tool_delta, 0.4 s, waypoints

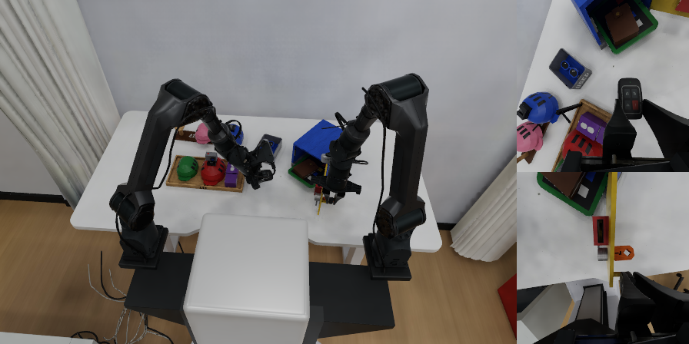R 222 872 669, -1 100 1, 97 1 -25, 14. L 0 899 793, 36 87 34, 28 24 -93, 39. Camera 983, 0 74 67, 100 0 0

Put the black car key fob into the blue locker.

R500500500500500500493 L609495550496506467489
